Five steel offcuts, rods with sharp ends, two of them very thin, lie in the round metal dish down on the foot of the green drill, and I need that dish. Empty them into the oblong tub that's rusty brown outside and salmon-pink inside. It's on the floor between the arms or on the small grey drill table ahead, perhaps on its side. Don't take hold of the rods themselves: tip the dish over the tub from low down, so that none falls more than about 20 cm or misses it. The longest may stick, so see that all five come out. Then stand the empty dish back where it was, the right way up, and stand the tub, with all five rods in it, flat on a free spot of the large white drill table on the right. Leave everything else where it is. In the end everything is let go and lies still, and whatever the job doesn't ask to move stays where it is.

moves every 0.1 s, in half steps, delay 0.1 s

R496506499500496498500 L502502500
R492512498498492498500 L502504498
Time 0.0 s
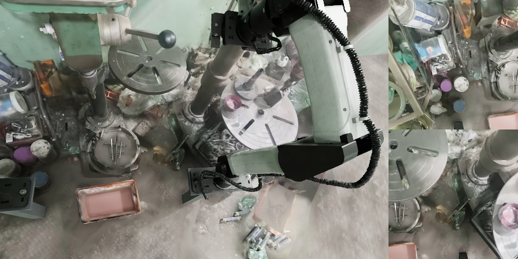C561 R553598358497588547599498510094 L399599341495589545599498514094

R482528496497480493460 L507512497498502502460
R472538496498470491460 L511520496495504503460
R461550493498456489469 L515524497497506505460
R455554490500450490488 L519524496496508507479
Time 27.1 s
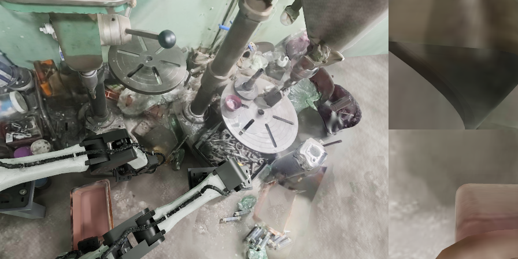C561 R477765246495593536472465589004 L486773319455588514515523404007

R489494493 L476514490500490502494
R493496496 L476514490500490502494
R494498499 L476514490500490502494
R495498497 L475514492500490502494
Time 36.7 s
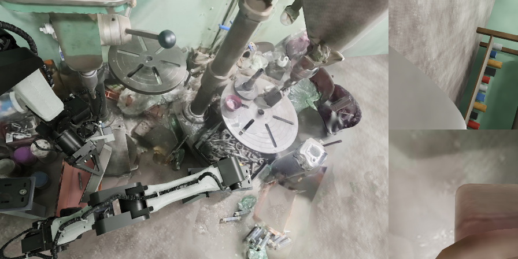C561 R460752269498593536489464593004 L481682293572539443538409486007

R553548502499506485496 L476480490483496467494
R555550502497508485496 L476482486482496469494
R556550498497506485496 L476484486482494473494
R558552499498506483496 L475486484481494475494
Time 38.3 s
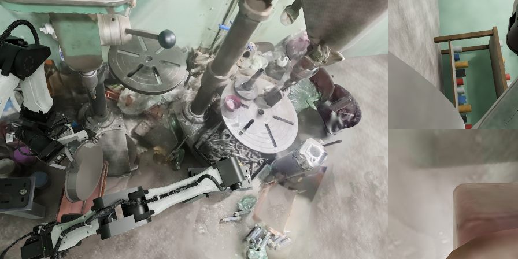C561 R462754263500595532494468594004 L465691296584504446495401486007

R545520492510502490496 L427448434462534459494
R548522497511502488496 L435440436461536462494
R548522505511502488496 L438436439459538466494
R545518510513502489496 L443442444460536468494
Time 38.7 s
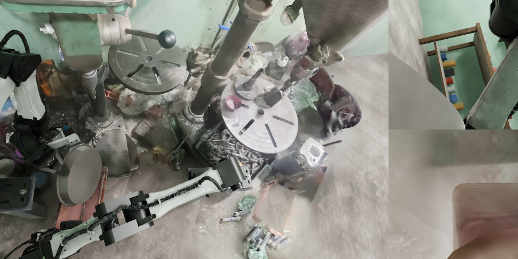C561 R462754256499596528495472596005 L458693294582490444481402489007

R541510518517502489496 L445444444460536470494
R536508521519502490496 L445444446459534472494
R536508523519502490496 L450442450461534475494
R532506520518500492496 L450442450458534476494
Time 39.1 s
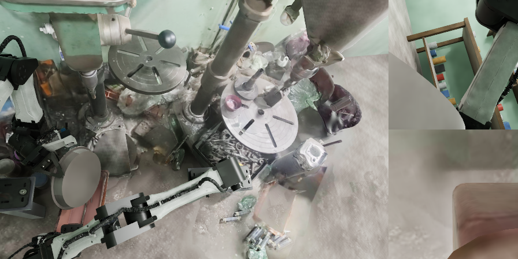C561 R462754254499596527496473596005 L455693292580484442475403492007

R534508520519500490496 L450444451458534476494
R536508523519500490496 L453444454460534478494
R535510526519500490496 L457442455462532479494
R540512532519500488496 L462438459462530479494
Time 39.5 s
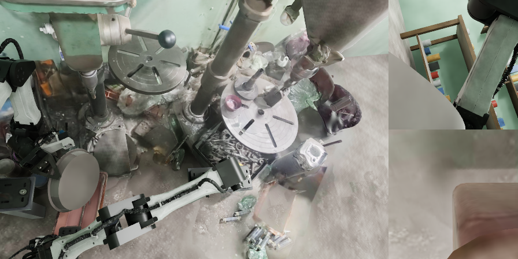C561 R461753252498596527496473596005 L454694291578482440474404495007

R539512534519500488496 L464438461461530481494
R539512534519500488496 L464440461463530481494
R539512534519500488496 L464440461463530481494
R539512534519500488496 L464440461463530481494
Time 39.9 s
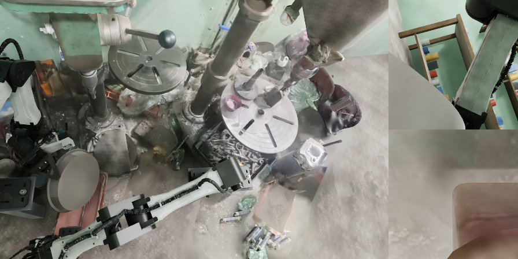C561 R462753252498596527496473596005 L454693291578481440473404495007

R539512534519500488496 L464440461463528481494
R539512534519500488496 L464442461463528481494
R538512533519500488496 L464442461463528481494
R534510532519498490496 L464442461463528481494
R523506526516498493496 L464442461463530481494
R510498521513500497496 L464442461463528481494
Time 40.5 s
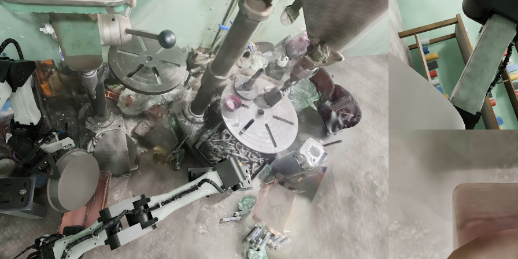C561 R465755254502595530495470595005 L453693290578481440473404495007

R504496517510498500496 L465442465465528484494
R506496518510498500496 L467440472467526484494
R507496516511498498496 L467442472467526484494
R488478508507500504496 L469442474467526484494
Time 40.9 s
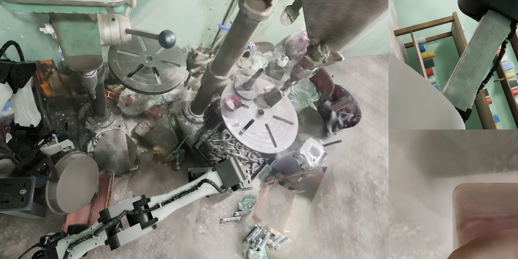C561 R469758256505594533494468594005 L453694289577479439472404497007

R470470497504498509496 L469442472467526484494
R479478501505498507496 L469442474467526484494
R481478504505498505496 L469442474467526484494
R481478504505498505496 L469442474467526484494
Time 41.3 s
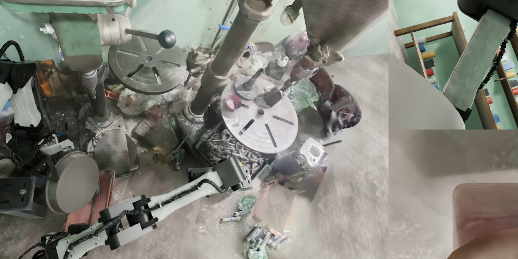C561 R469758256505594533494467594005 L453694289577479439471404497007

R481476504505498505496 L469442474467526484494
R481476504505498505496 L469440474466526486494
R481478504505498505496 L469440474466526486494
R481478502505498505496 L469442472466526486494
R481478502505498505496 L469442472466526486494
R460474515506496512496 L477432476465526492494
R440470529506494518496 L486424480466528498494
R431474550512494521496 L501420478469528511494
R428476564515492524496 L515422479474528523494
R429474568513494524496 L529432482482524535494
R436476563514494522496 L537450482490520543494
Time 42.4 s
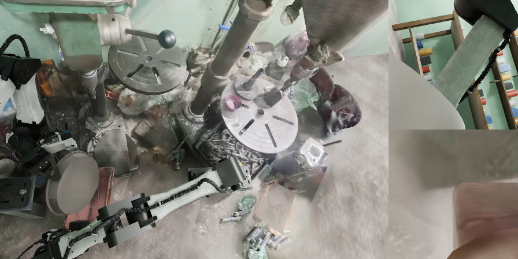C561 R468762263502593536493464593005 L457686289576485437481402501007

R447458541508502520496 L531462489496518546494
R450440521505506522496 L523470497499516547494
R467414511499514520496 L498480502504520546494
R476396507496522519496 L475484500508526547494
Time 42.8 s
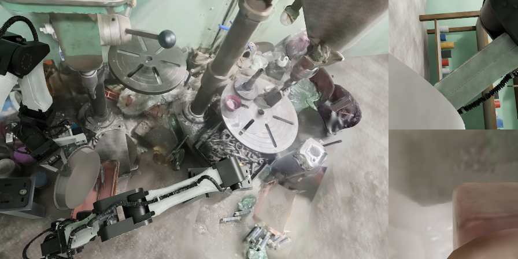C561 R473764269505592538494462592005 L463682292576503435499400493007

R482386508496526519496 L465494492508528547494
R485388511494530519496 L459502482508530545494
R487404513492528519496 L460508477505528542494
R497408520493526515496 L463514475506526538494
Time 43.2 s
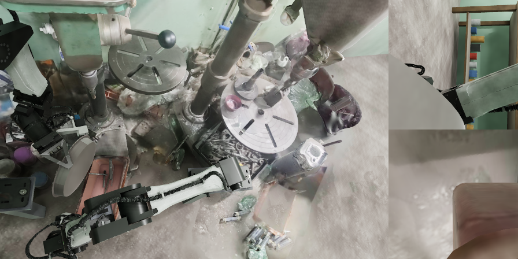C561 R478750271507592538505462592005 L461681297570526433516404479007

R507408524495524511496 L464516477508524537494
R514402528496524507496 L466518480510524535494
R500418518496518507496 L470514479508522528494
R500416518496516507496 L472516479508520528494
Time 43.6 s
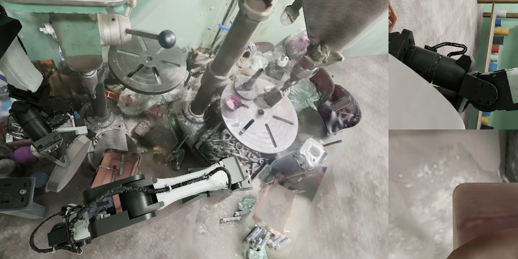C561 R484739275510592537515462591005 L459683298563540434526408470007

R507412522497516505496 L470518479508520528494
R526400529500516502496 L469520483512520529494
R522412528500516500496 L471518483508520527494
R526414531500514498496 L474520486511518525494
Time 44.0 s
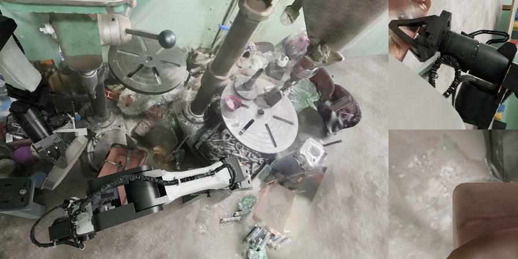C561 R486731277510593536520463591005 L457684298558548434532412464007

R536412533501514494496 L473520485511518525494
R551406538502514490496 L473520485512518527494
R545416535502514490496 L474518486511518525494
R547414537502514490496 L474520488513516525494
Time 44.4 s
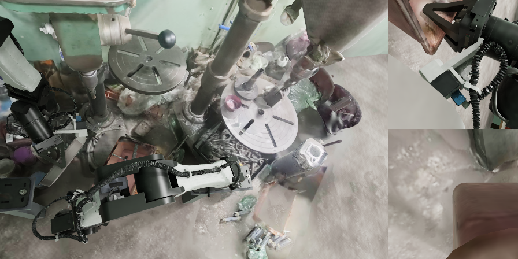C561 R489721281511593535525463590005 L456687298552557436536418456007

R553412539502514490496 L474522488515516526494
R562404543500514490496 L474524490516518528494
R553418537501512488496 L477520493513516524494
R553418539501512488496 L477522495515516524494
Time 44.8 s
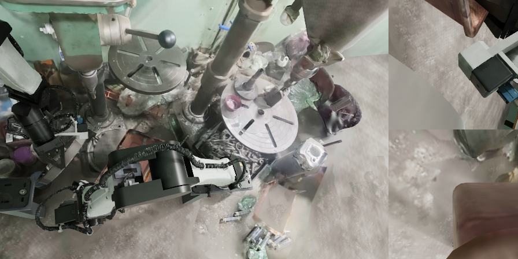C561 R494709286513593535530463588005 L455689298545566439540424448007

R554420541501512488496 L477524495517514526494
R565412548501512488496 L477524495520516527494
R560424541501510486496 L481520496517514524494
R562424543501508486496 L482522500517514524494
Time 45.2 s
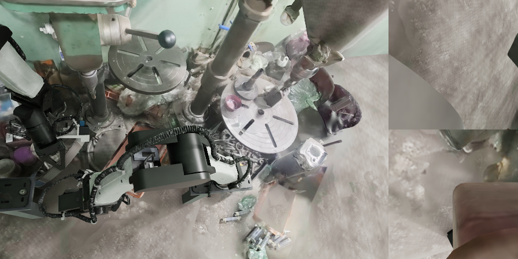C561 R498699290514593534535464586005 L454691298538572443542431441007

R563424545501506486496 L483524502519514525494
R568416551501508486496 L484526500522514528494
R562428543502506484496 L482522500519512523494
R563428545504504484496 L483522504521512523494
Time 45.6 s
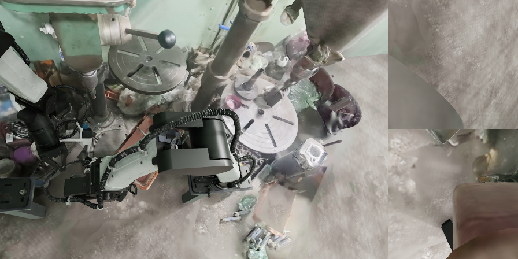C561 R502689296516593532541464584005 L455692297531578446543438435007

R569430547504502484496 L486524509523512524494
R575420556504504484496 L488526508527514525494
R567430548504504484496 L488522509524512522494
R568432551506504483496 L487522513526510522494
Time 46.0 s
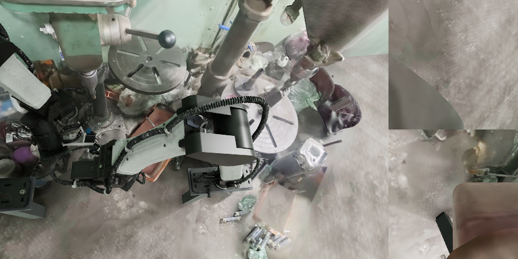C561 R507680301517594531546465582005 L455694296525583450543445429007

R572434551508502483496 L488524516527510525494
R579426559510504484496 L492526517529512525494
R572432553510502484496 L492522519526510522494
R576432552510502484496 L491522521528508521494
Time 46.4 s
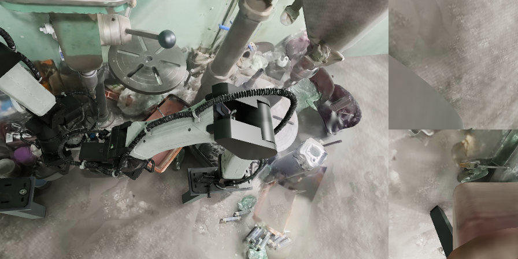C561 R512672307518593531550464579005 L456696296518587455543452424007

R580434553510502484496 L493524523530508521494
R587430557510504484496 L497524522534510522494
R577440548510502484496 L497522524530508519494
R582442545510504482496 L500524529532508522494
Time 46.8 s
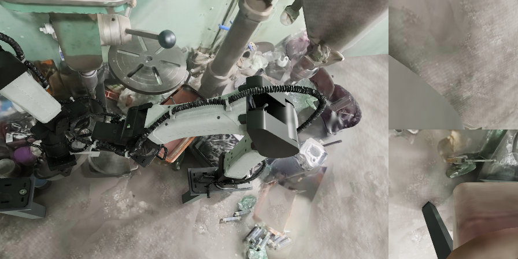C561 R519663313520593531555463575005 L457698295511591460542459419007

R588444545510506482496 L501530533532508524494
R598440549510508484496 L505534534535512526494
R585450542510504484496 L502532535530508521494
R589452541510508484496 L505536540532508524494
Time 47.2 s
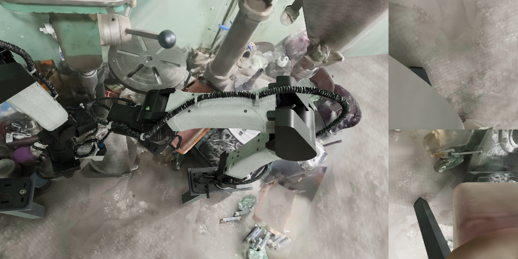C561 R526657318522593531560462571005 L459699295505594466541467415007

R591458541510510484496 L508540545533508524494
R596456545511516486496 L513544544535512526494
R606456547511522486496 L517548549536512529494
R608460549511528486496 L517552553538512531494
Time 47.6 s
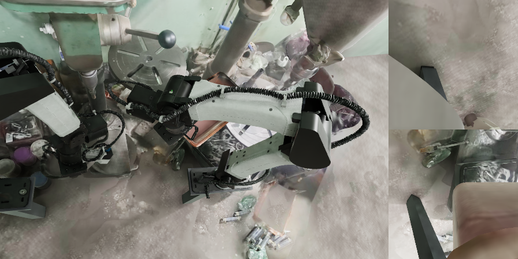C561 R535652323525592530567462563005 L462703296497596471539474411007

R590470539509520486496 L509544551535510528494
R572478533507524489496 L501544549532510530494
R557482529506528493496 L493546548531510534494
R545490529501536496496 L495554550531510536494
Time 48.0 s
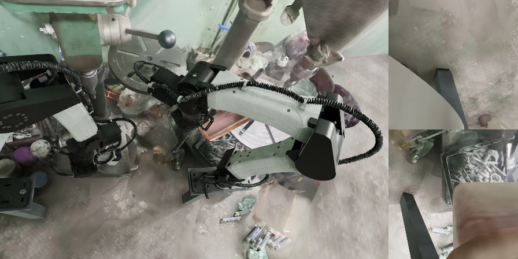C561 R546648329530592526577460549005 L466709299488597478536483408007

R538494523497544497496 L491554549528512537494
R527498516492548498496 L490554551528512537494
R518504512490550500496 L490556551530512538494
R522506511487552501496 L490560551530514538494
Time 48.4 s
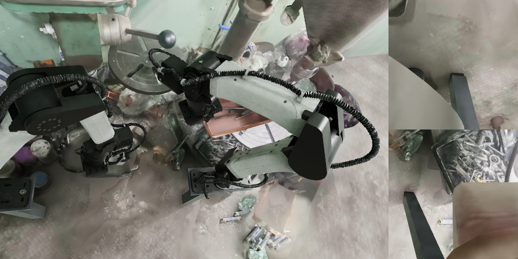C561 R552649333536592518586460531005 L471717304480596483534491406007

R533506510486554499496 L490562551530516538494
R558502507488548497496 L489566555532516540494
R578498501488542497496 L487568555534516541494
R565496494489526495496 L478548544531514536494
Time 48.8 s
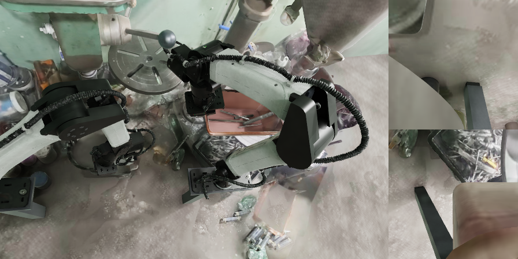C561 R557650336537593505592463508005 L476728309471595489530498405007

R572494492491514494496 L475542539529514535494
R580494490494504492496 L475540539527514535494
R594494493497502493496 L482550543529514533494
R604492493500496490496 L484554542528514531494
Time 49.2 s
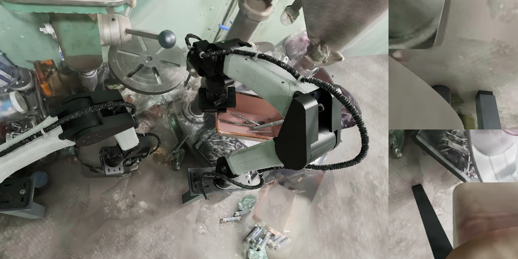C561 R569651337537593497593463494005 L480738313465594495527505404007

R603490497503488488496 L481552539528514531494
R594490501503482486496 L477546536528514531494
R596492503505474487496 L479548536528514529494
R595492505505468487496 L480550534528516529494
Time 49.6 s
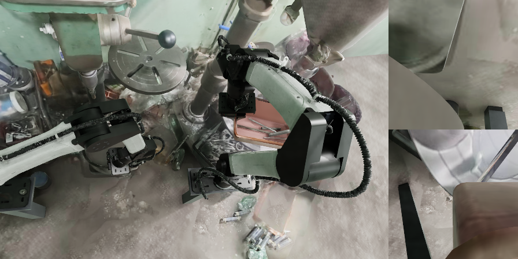C561 R582650334537593496592463494005 L484746316462593498524508403007

R578492510507470487496 L474538531528514529494
R567492520511464488496 L472538531529514527494
R559496530512460491496 L471534530526514529494
R553496539516462491496 L472532531527512527494
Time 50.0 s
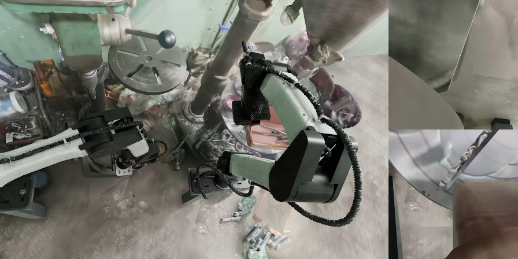C561 R592651330537593497593463505005 L487754318461592502522511403007

R545492543520464492496 L471528528527512525494
R537492552522466493496 L468522525525512524494
R534490557526470494496 L468520523525512524494
R533488563528474492496 L470520524525512524494
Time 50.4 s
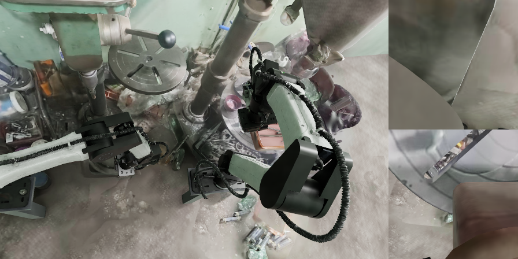C561 R596653327536593498592465519005 L489758319460592503521512403007

R528486564530480493496 L466512523525512524494
R528484566533482491496 L466510521526512522494
R528482568535484492496 L466510521524510522494
R531482569535484490496 L470514522524510520494
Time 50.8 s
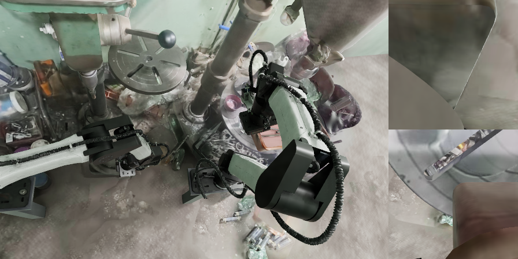C561 R597654327534594499591467527005 L490760319460592504520513403007

R529480570537486490496 L470512522524510520494
R529478572537488490496 L466508521524510520494
R526476574539492491496 L465504519522510519494
R526474576540494489496 L465504519524510520494
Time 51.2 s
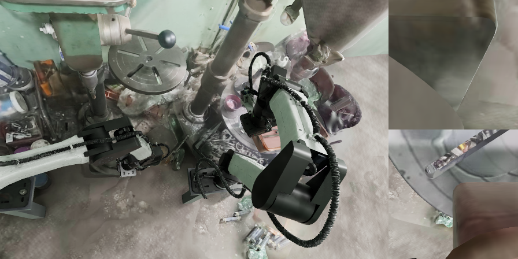C561 R598655326533594499590469531005 L491762319460592504520513403007

R526474576540496489496 L465504519522510519494
R526474576540498489496 L465504519524510520494
R526474576540498489496 L465504521524510520494
R526474574540498489496 L465504521524510520494
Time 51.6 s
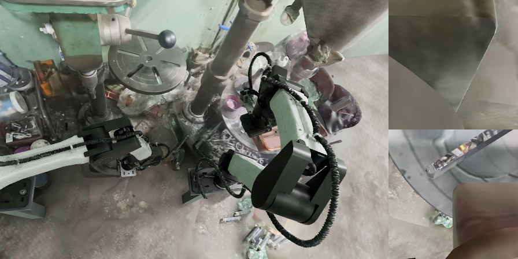C561 R598655326533594500589469532005 L491762319460592504520513403007

R526474576540498489496 L465504521522510519494
R526474576540500489496 L465504521522510519494
R526474574542500489496 L465504521524510520494
R526474576540500489496 L465504521524510520494
R526474576540500489496 L465504521524510520494
R526474574540500489496 L465504521522510519494
R526474576540500489496 L465504521524510520494
R526474576540500489496 L466502521522510519494
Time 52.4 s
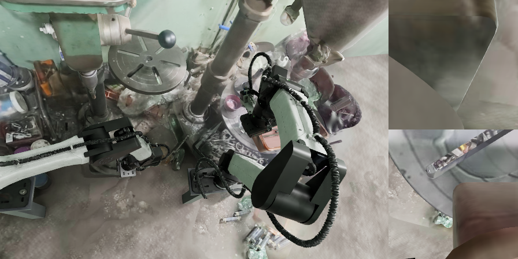C561 R598655326533594500589469533005 L490762319460591505520514403007

R526474576540500489496 L472498524523508518494
R526474576540500489496 L474496525523508518494
R526474576540500489496 L476496525523508516494
R524474573540500489496 L474496525521508517494
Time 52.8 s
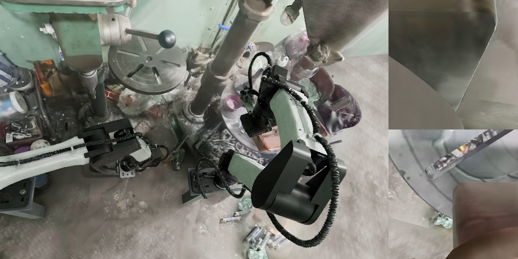C561 R598654327533594500589468532005 L490763319459591505519514403007

R523476569537498490496 L472496524521508517494
R521478562533498491496 L472496524521508517494
R518482557528498492496 L472498524521508517494
R516482555527498492496 L472498524521508517494
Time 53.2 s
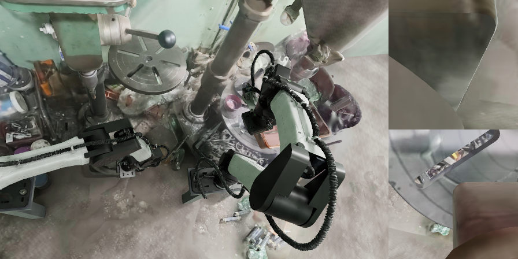C561 R599654329535594505589466530005 L490762319459591505520514403007

R514482555527498492496 L472498524521508517494
R514482555527498492496 L470496524521508517494
R514482555527498492496 L470496524521508517494
R516482555527498492496 L472496522521508515494
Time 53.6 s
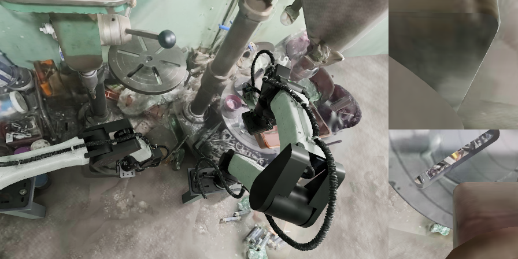C561 R599654329535594505589466530005 L489763319458591506519515403007

R516482555527498492496 L477496521519508515494
R515482553526498494496 L477496521520508513494
R513484550524498493496 L477496521520508513494
R514484548524498493496 L477496521520508513494
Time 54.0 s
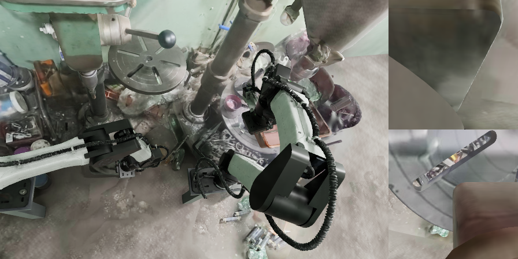C561 R600653330535594506589465530005 L489763319458590506519516403007

R514484548524498493496 L477496521518508512494
R508494553521498497496 L476502523520508513494
R504504556518498500496 L476508525522510513494
R495516565518498504496 L475518529524510514494
R490526572517500508496 L478528532526510514494
R485532576518500512496 L480530534526510512494
R482534578520500513496 L480526534526510512494
